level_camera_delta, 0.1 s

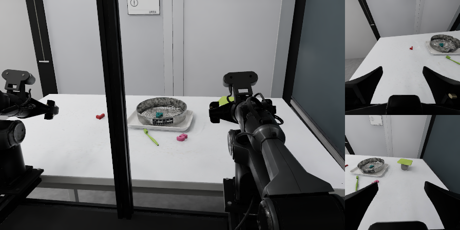R 177 274 739, 8 31 95, 100 -7 -6, 104. L -411 290 815, 8 39 92, 99 8 -12, 105. Camera 442, 0 36 93, 100 1 0

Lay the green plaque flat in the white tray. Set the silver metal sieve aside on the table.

R500500502498500499500 L500500500500500500500
